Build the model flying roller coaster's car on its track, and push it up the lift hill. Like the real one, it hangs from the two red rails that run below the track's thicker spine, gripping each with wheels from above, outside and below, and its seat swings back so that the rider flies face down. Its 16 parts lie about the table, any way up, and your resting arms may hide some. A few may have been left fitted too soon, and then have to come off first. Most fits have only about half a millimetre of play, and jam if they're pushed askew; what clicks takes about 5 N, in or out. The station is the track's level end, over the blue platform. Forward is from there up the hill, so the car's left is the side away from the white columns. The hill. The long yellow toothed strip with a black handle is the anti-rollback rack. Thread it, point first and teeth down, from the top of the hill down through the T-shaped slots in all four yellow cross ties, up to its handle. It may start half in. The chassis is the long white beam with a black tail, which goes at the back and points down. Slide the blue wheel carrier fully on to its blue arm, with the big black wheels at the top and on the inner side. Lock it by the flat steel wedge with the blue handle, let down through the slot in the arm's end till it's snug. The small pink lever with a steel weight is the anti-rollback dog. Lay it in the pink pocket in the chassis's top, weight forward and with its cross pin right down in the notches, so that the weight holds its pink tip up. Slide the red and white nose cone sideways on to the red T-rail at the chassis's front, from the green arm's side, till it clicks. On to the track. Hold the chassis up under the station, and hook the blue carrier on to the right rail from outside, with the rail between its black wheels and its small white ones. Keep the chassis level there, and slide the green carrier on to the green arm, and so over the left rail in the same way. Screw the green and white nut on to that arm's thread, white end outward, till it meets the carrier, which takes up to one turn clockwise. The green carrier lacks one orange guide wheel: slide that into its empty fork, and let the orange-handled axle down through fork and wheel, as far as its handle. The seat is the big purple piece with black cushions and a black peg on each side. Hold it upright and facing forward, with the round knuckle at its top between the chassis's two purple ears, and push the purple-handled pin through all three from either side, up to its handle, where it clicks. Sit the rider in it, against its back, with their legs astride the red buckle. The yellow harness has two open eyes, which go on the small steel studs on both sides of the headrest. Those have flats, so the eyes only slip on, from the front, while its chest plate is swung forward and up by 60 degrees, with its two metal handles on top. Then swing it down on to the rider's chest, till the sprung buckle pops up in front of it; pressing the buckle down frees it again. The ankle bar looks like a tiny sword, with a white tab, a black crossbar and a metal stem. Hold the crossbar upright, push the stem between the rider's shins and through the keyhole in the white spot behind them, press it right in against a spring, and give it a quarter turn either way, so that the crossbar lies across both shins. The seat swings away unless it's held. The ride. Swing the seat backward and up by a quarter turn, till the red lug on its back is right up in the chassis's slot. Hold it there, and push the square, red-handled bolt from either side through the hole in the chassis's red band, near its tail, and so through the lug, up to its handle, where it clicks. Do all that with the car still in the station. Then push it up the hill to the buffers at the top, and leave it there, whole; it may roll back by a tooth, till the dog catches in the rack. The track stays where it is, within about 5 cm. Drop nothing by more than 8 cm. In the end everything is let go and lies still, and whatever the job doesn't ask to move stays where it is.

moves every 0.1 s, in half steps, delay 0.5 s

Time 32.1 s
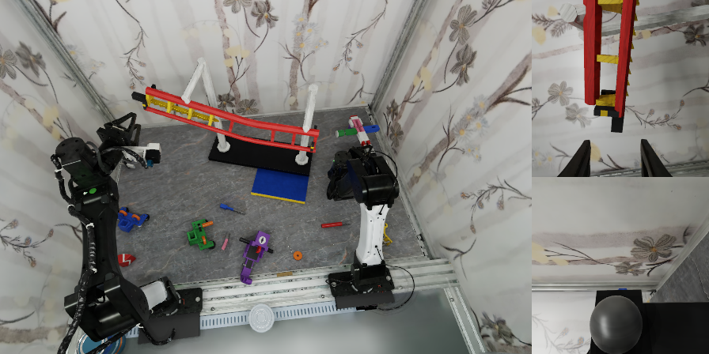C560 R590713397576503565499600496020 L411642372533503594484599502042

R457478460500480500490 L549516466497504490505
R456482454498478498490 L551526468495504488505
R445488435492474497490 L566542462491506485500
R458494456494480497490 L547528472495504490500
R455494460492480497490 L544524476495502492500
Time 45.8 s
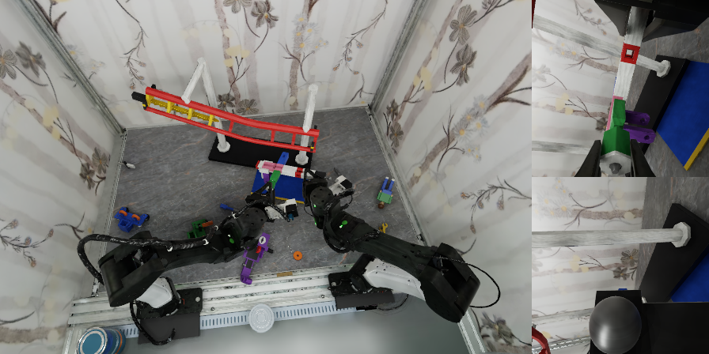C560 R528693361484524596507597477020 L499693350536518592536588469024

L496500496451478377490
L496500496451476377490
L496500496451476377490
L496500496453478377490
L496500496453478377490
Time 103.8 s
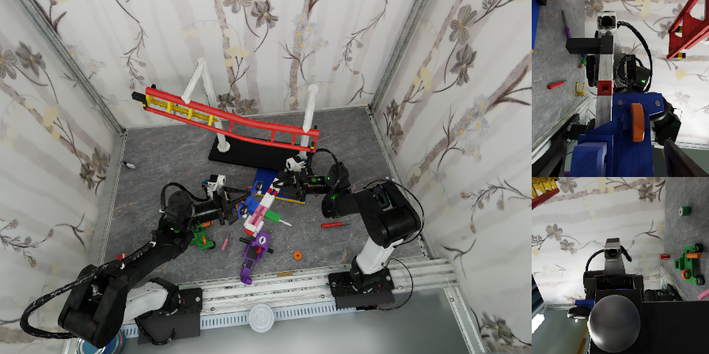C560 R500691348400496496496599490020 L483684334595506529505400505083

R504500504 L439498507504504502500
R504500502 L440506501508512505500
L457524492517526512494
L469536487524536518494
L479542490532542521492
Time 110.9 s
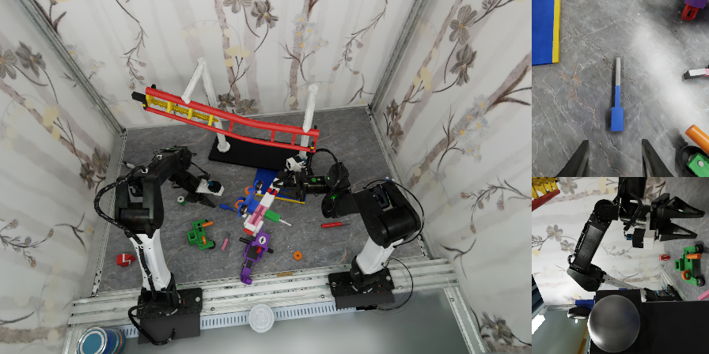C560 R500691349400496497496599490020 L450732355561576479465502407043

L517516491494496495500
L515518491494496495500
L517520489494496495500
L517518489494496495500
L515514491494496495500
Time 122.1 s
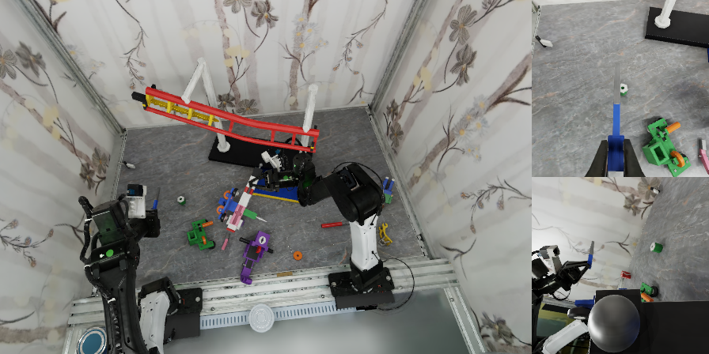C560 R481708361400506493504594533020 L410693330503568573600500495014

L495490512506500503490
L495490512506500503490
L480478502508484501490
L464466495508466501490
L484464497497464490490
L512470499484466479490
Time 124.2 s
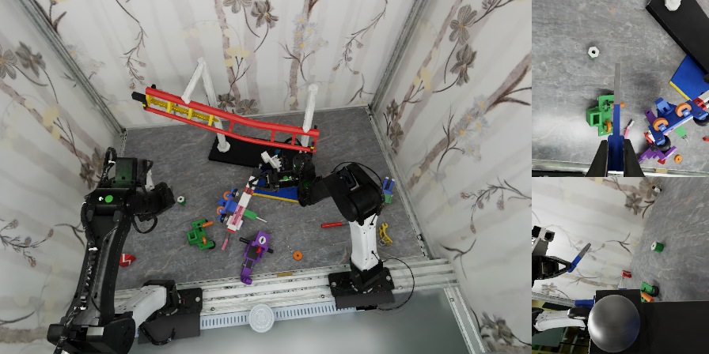C560 R481708360401506492503594534020 L427682333517590540585467540014

L566494478454480458490
L568492480454482458490
L570492480454482458490
L570492480452482458490
L568488480453482460490
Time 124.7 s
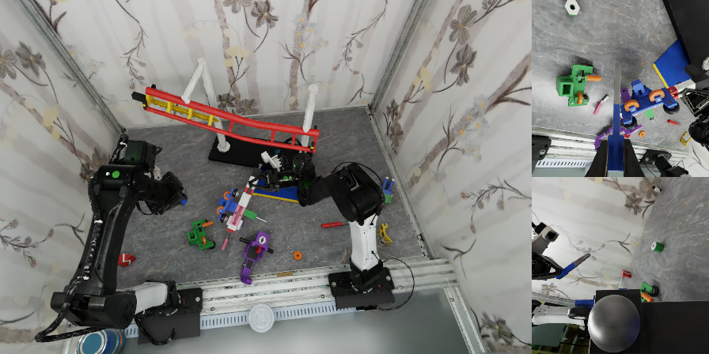C560 R481708360401506492503594534020 L437681334534591523571459558014

L552490480463486469490
L548494482464488471490
L544496482466490473490
L541500486468492475490
L531508489474494482490
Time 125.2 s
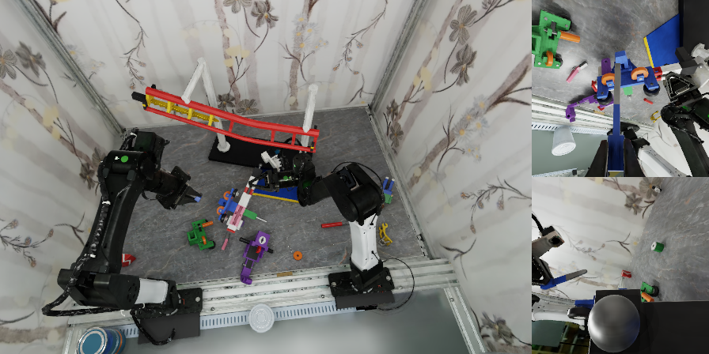C560 R481708360401506492503594534020 L448679334553585509554459573014

L523512490481496486490
L517520491485498491490
L515526493485500493490
L513530493484500495490
L511526493486500495490
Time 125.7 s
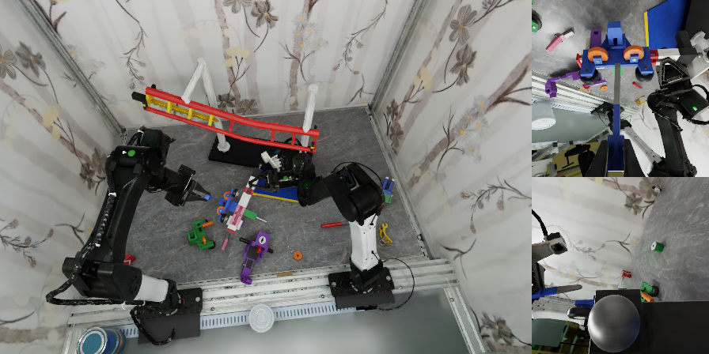C560 R481708360401506492503594534020 L454677334563578503544462582014

L511524491486502495490
L511520489486502495490
L511518487486502495490
L511518487486502495490
L509518485484502497490
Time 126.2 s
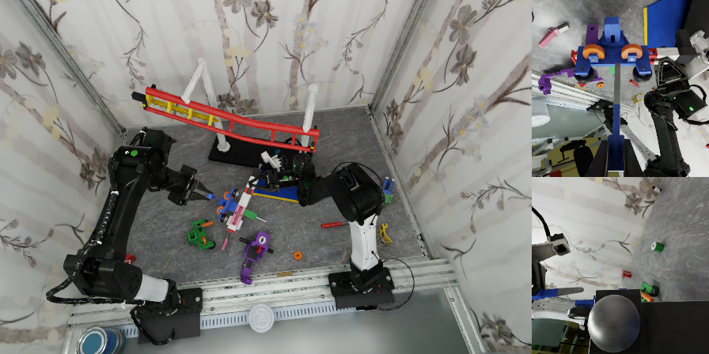C560 R481708360401506492503594534020 L455679335564577503542462582014

L509516485484502497490
L509516485484502497490
L509516485486502497490
L509514485486502497490
L509514485486502497490
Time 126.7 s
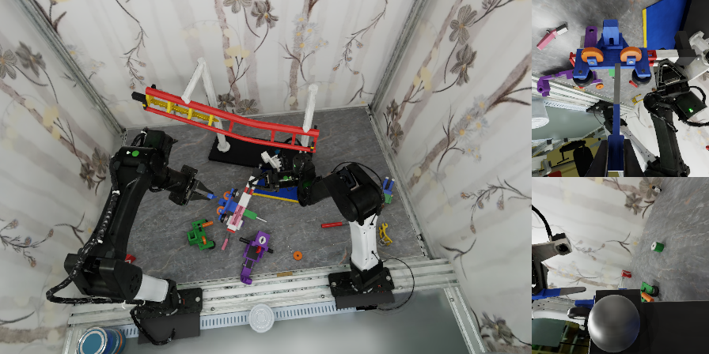C560 R481708360401506492503594534020 L455679335564576503542461582014

L510514483486502497490
L510514483486502497490
L510514483486502497490
L509514485486502497490
L509514485486502497490
L507514485486500497490
L507514485486500497490
L507514487486500497490
L507512487488500497490
L507510487488500497490
L507510487488500497490
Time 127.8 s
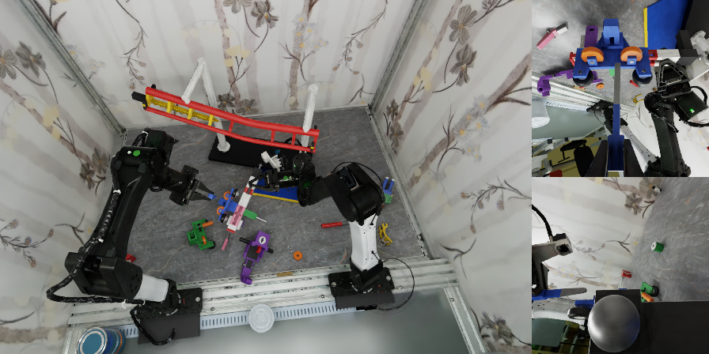C560 R481708360401506492503594534020 L455680335565576502542462582014

L507510487488500495490
L507510487488500497490
L507510487488502497490
L505510488490502497490
L505510488490502497490
L515518491490504495490
L524526496492506495490
L526538500492504495490
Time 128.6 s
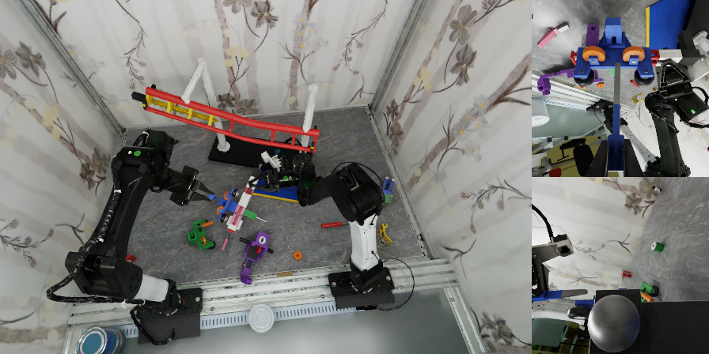C560 R481708360401506492503594534020 L455680335565576502542463583014

L520544506492502495490
L512536505492500497490
L509532507494500497490
L512528505494500497490
L510530501492500497490
L510530499492500497490
L508530501492500497490
L508530501492500497490
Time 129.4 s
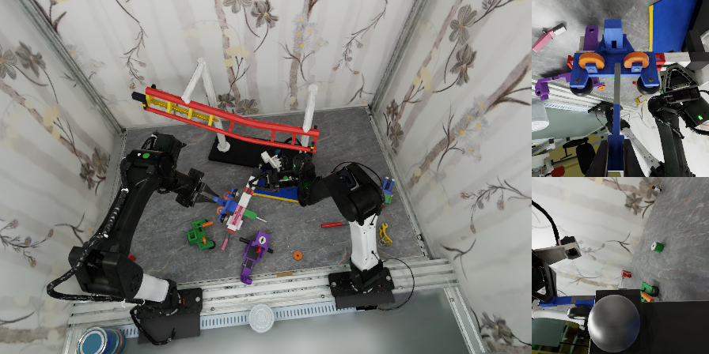C560 R481708360401506492503594534020 L458685336565576500543463582014

L506528501492500497490
L506524497490500497490
L507518495490500497490
L505514492490500497490
L505514490490500497490
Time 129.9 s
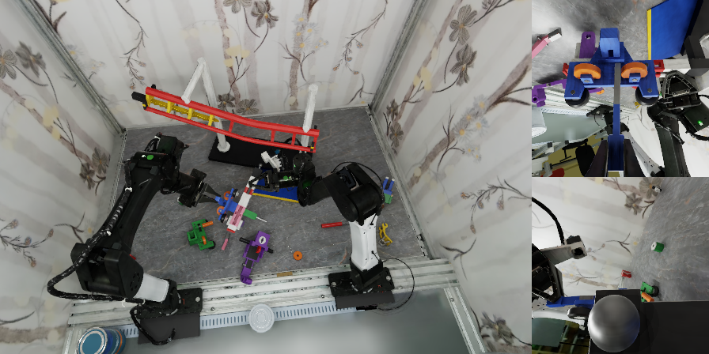C560 R481708360401506492503594534020 L459689338565576501543462582014

L505514490490500497490
L505514490490500497490
L505514490490500497490
L505512490490500497490
L505512490490500497490
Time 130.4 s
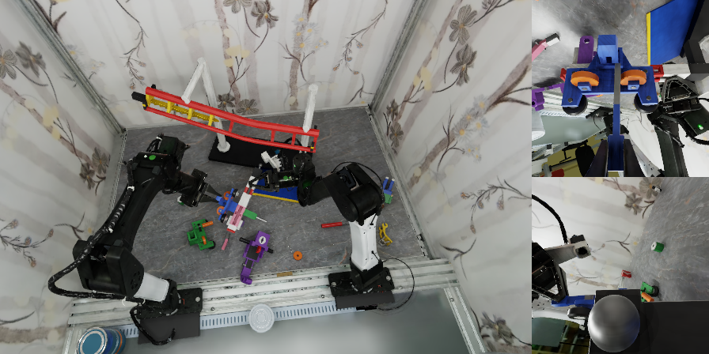C560 R481708360401506492503594534020 L459690339566576501543462582014

L505510490492500499490
L505508490492502499490
L505508492492502499490
L503508492492500499490
L503506490494500499490
L503504490
L503504490
L503504490
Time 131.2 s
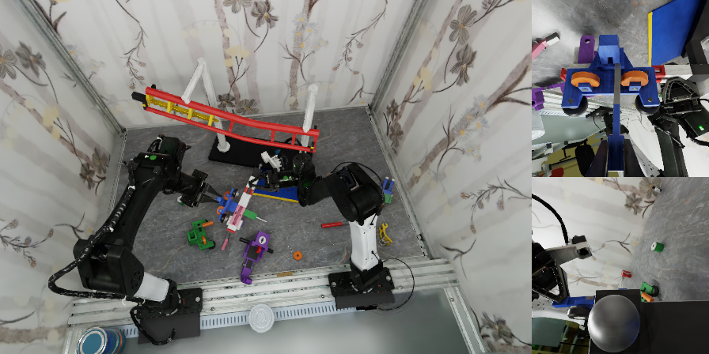C560 R481708360401506492503594534020 L459691339566575500543463582014

L503504490
L503504492
L503502494
L501500494
L500500496
L500500496
L500500496
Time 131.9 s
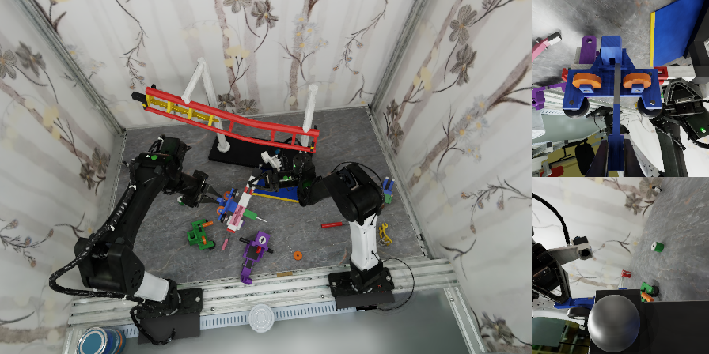C560 R481708360401506492503594534020 L459692338566576499543464583014

L500498496
L500498496
L500498496
L500498496
L500498496
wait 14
L498502500500502498490
hold
hold
hold
L498504500
L498504500
L498504500
L498504502
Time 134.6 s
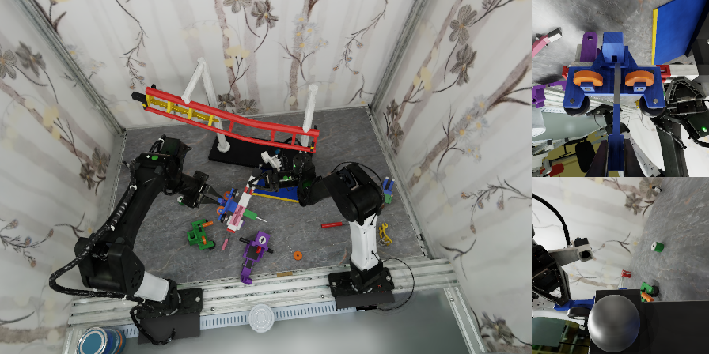C560 R481708360401506492503594534020 L460692338566575498543464583014

L498504502
L498502502
L498502502
L498502502
L498502502
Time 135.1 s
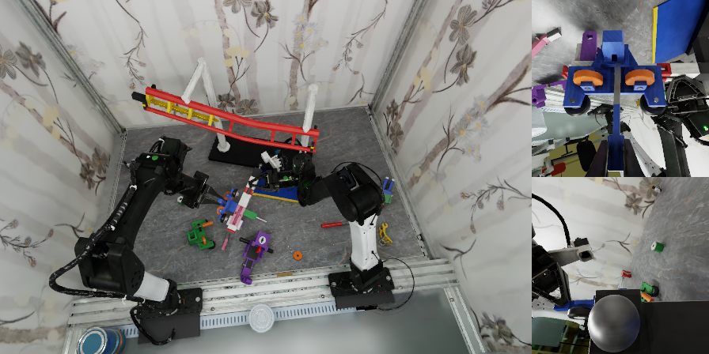C560 R481708360401506492503594534020 L460692337567575497544464582014

L498502502
L498502502
L498502502
L498502502
hold
hold
hold
hold
hold
hold
hold
hold
hold
hold
L500502500498498502490
L498502500
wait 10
L498504502500498502507
L496506504
L495512506
L497516506
L499520506
L499520510
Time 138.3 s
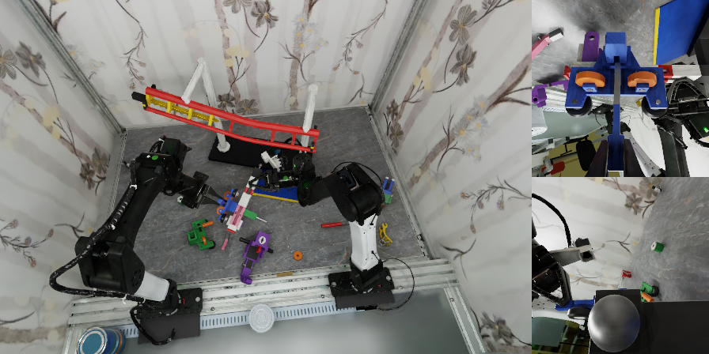C560 R481708360401506492503594534020 L459692337566575497543465583014

L501520512
L501522514
R500494498 L501520514
R500492498 L501516512
R500490498 L501514512
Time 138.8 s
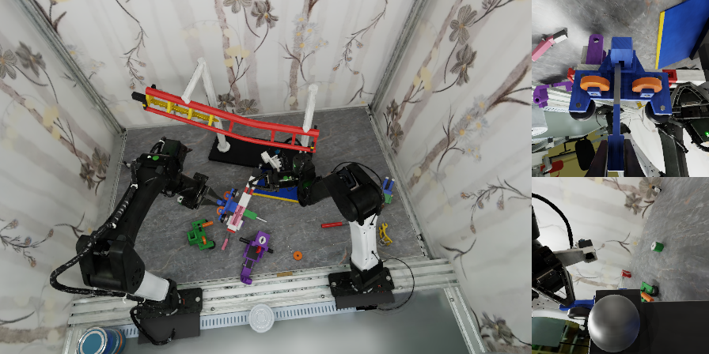C560 R481708360401506492503594533020 L459694337566575496543467584014

R500490496 L501514510
R500490496 L501514510
R500490496 L501514510
R500488496 L501514510
R500488496 L501514510
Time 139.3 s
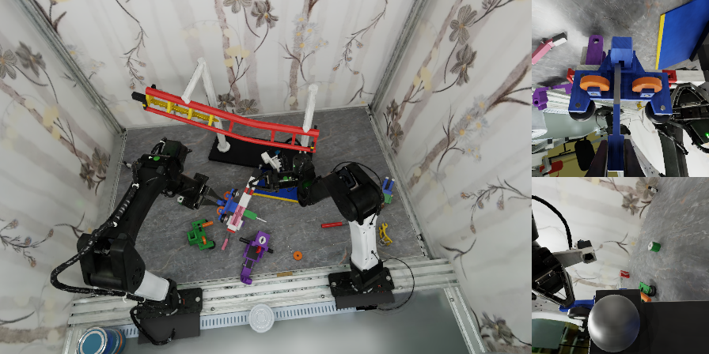C560 R481710361401507493505594533020 L459695338566575496542467584014

R500488496 L500500500500500500500
R499486494 L500500500
R499484494
R499486494
R499486494 L500498502
R499484494 L502496504
R499484494 L501496506
R499484494 L501494508
R499484494 L501492508
R499484494504496504490 L501492510
R499484494504496504490 L501492508
R499484494504496504490 L501492508
R501484494 L501492508
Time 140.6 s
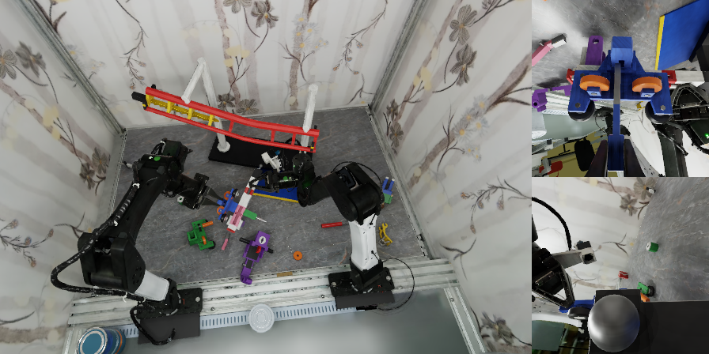C560 R481710361401508494506595532020 L459696338566575496542467584014

R499484494 L501492508
R499486494 L501492508
R501486494 L501492508
R499486494 L501492508
R499486494 L501494508
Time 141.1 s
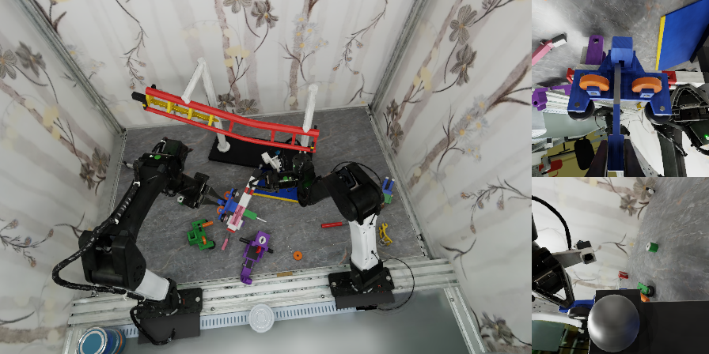C560 R481710361401508494506595532020 L459696338566575495542468585014

R501488494 L501494506
R499488494 L501496506
R499488494 L501496506
R499488494 L501494506
R499488494 L501494506
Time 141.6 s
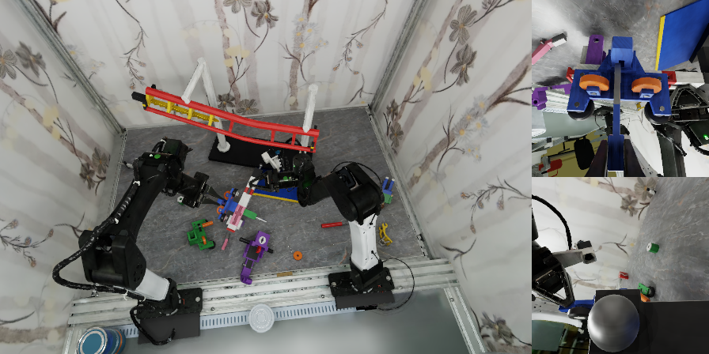C560 R481710361400508494505594532020 L459696339566575495542468585014

R501488494 L501494506
R501488494 L500492504
R501488494 L500488500506500501500
R501488494 L498484496508500499500
R501490494 L497480494510500499500
R501490494 L497482494508500499500
R501494494 L498486496508500501500
R501500494 L498490498506500501500
R500500496 L498492498506500501500
R500500496 L498492498506500501500
R500500496 L498492498506500501500
R500500496 L498492498506500501500
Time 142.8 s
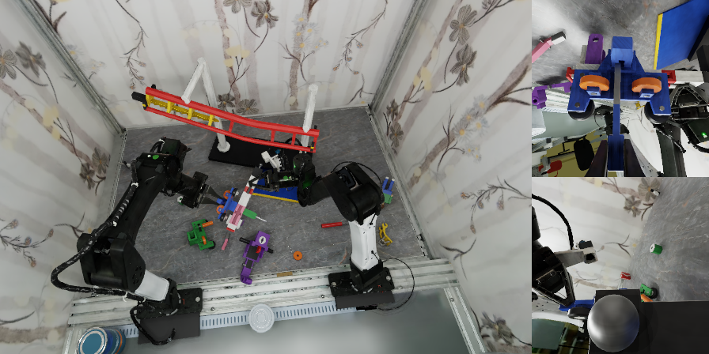C560 R481708361400506493503594534020 L459694338566575496542467585014

R500500496 L498492498506500501500
R500500496 L498492498506500501500
L498494500
L498496502
L498498502
L498498502
L498498502
L500496502
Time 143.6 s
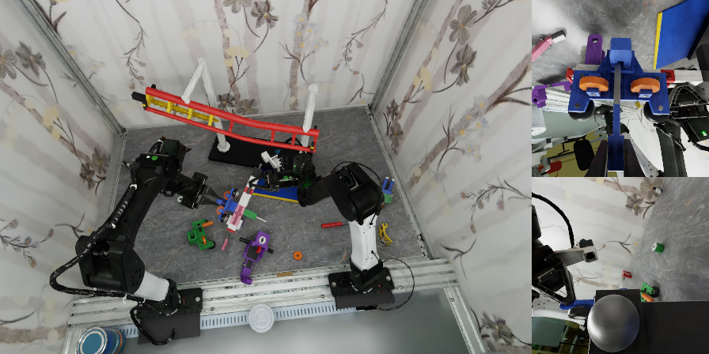C560 R481708360401505491502594534020 L459693337566575497542466584014

L500496504
L498496504
R500502502 L500498504
R500502502 L500498504
R500504502 L500498504
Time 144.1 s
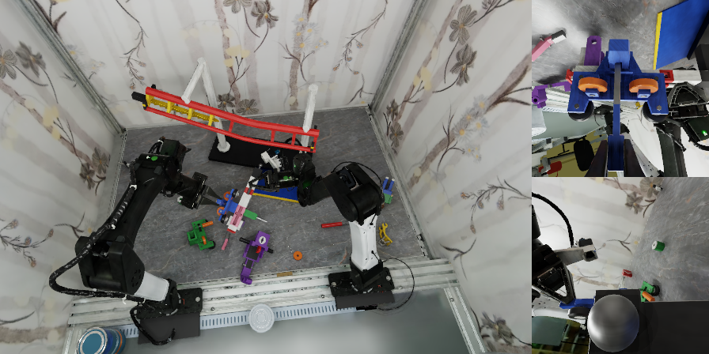C560 R481708360401506491503594533020 L459693337567575497542466584014

R500504502 L498498504
R500504502 L500498502
R500502502 L500498502
R500502502 L498498502
R500504502
R500504502
R500502502 L500500502
R500504502 L500502504
R500504502 L499504506
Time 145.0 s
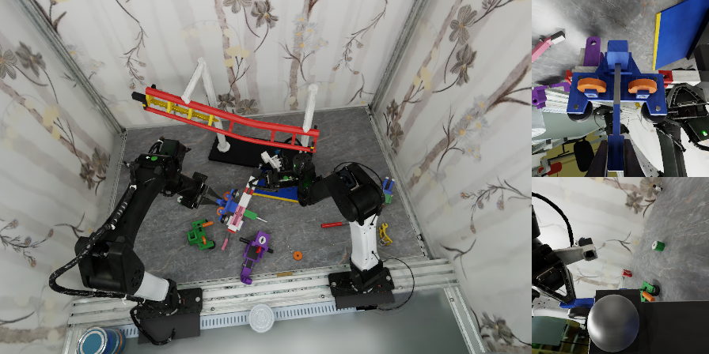C560 R481708360401506491503594533020 L459693338566575498542466584014

R500504502 L499506506
L499510508
L499514510
L499518510
L499522512
L499518510
L499520512
L499522514
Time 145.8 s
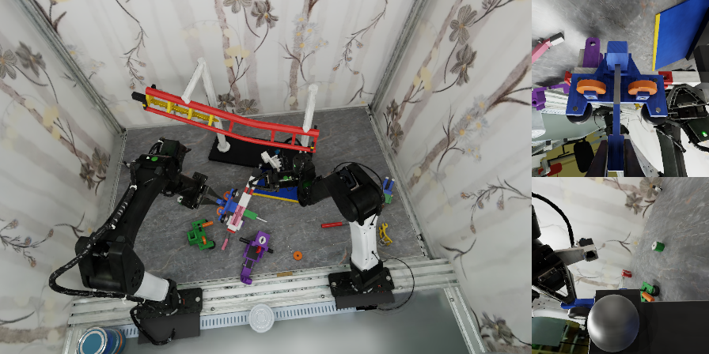C560 R481708360401506492503594533020 L459694338566575498542465584014

L499520512
L499522514
L499524514
L499522512
L499524514
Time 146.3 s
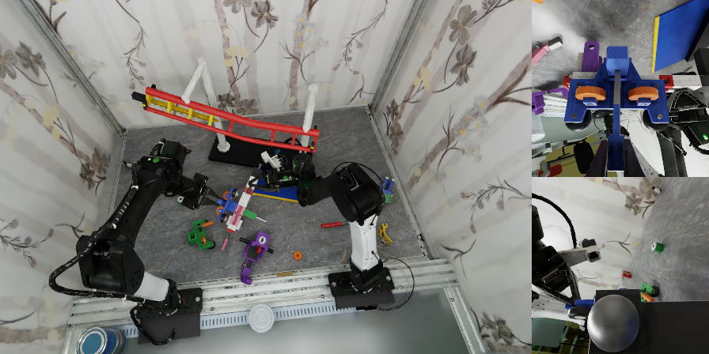C560 R480708360400506492503594534020 L459696339567575499542464583014

L499524514
L497524514
L499526516
L496530518
L496530518
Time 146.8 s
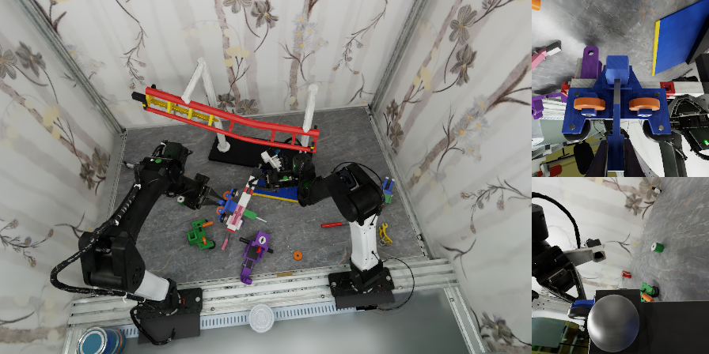C560 R480708361400506492503594534020 L459698340567574499542464583014

L497528516
R498496500 L497526516
R498496500 L497526516
R496496500 L497526516
R496496500 L500500500500500500500
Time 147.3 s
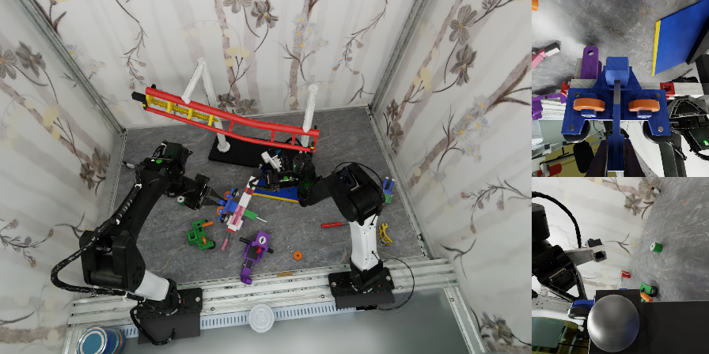C560 R481709361400507493504594534020 L459699340568574498541464584014

R496496500
R496496500
R496496500
R498496500 L496504502500500502508
R498496500 L494506503
R498496500 L495510506
R498496500 L495516506
R498496500 L495520508
R498496500 L497524510
R498496500 L497528512
R498494500 L497532514
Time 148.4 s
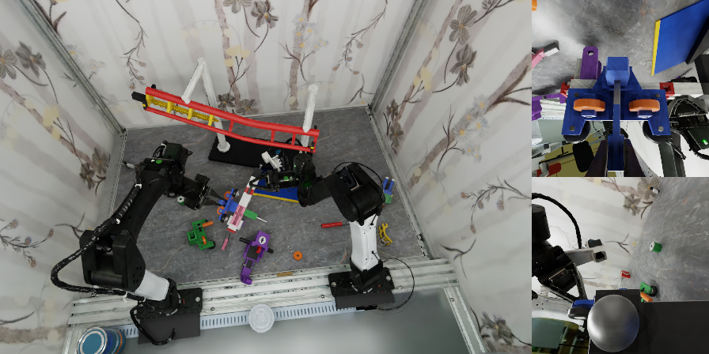C560 R481709361400507493504594533020 L459699340568573498541464584014

R498492500 L497534516
R498492500 L496538518
R498490500 L496536518
R498490500 L496534518
R498486500 L500500500500500500500
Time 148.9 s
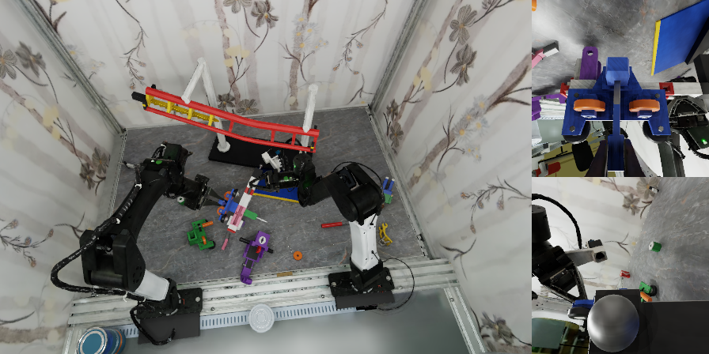C560 R481709361401507493504594533020 L459700340569573499540464584014

R498486500
R498486500
R498486500
R498486500 L500504502
R498488500 L500504502
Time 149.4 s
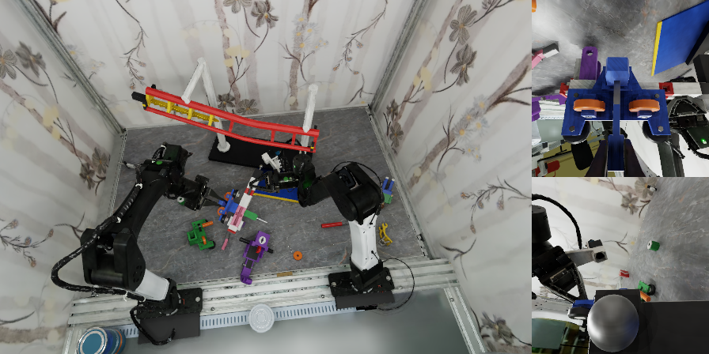C560 R481710361401507493505595532020 L459701340569572498540464584014

R498488500 L498498500502500502490
R498488500 L498490500
R498488500 L498492500502500502517
R498488500 L498492500502500502517
R500490502 L500492500502500502513
R503500508502506498490 L502490496
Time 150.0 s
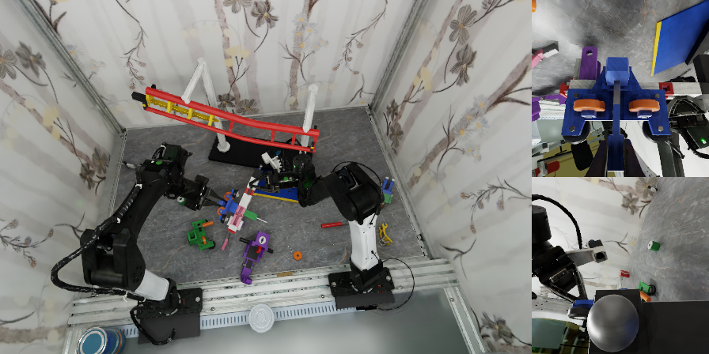C560 R481710361401507493505595532020 L459701340569572499540464584014

R507506515500510496490 L504488496
R507506517500512496490 L507488495
R507506517500512496490 L507486495
R505506516500512496490 L507486493
R507506517502512496490 L507486493
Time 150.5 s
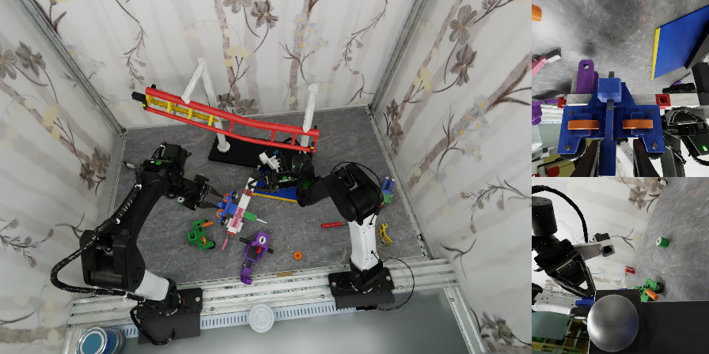C560 R480708358401505488501594533020 L458701341567574500540464584029

R507506517502512496490 L507486493
R507506517502512496490 L507486493
R507506517500512496490 L507486493
R507506517500512496490 L507486493
R507508517500512496490 L507488495
R505508516500512496490 L506488497
R505508516500512496490 L504490498
R505508516500512496490 L504490498
R507510517500512496490 L504492498
R507508517500512496490 L506492499
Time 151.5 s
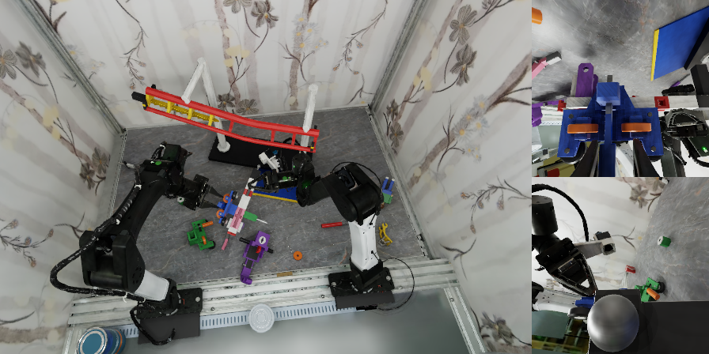C560 R480707358401505487500594533020 L458701341566575501540463584029

R505508514500510496490 L506492499
R505508512500508496490 L506492499
R505510512498508496490 L504492498
R505510512498508496490 L504492498
R505508512498508496490 L504492500
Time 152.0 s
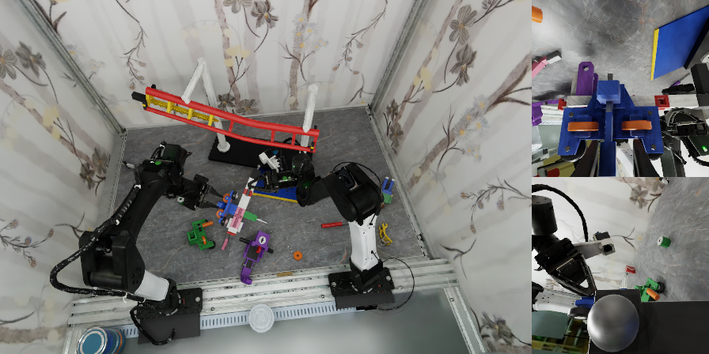C560 R480707359401505488500594534020 L458701341566575501540463584029

R507508513498508496490 L504492500
R505508512500508498490 L504492500
R505506512500508498490 L502494500
R505506512500508498490 L502496498
R505506512500508498490 L504496498
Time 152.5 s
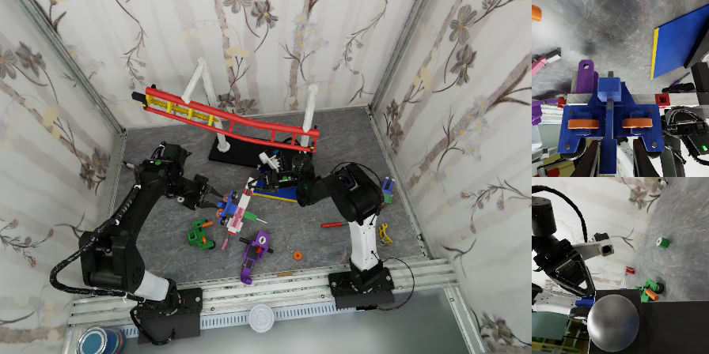C560 R480707359401505488501594533020 L458700341567574501540463584029

R505506512500508498490 L504496498
R505506512500508498490 L504496498
R505506510500508498490 L502496498
R503506506 L502496498
R504506502 L502496498
R504506500 L502496498
R504506498 L504496498
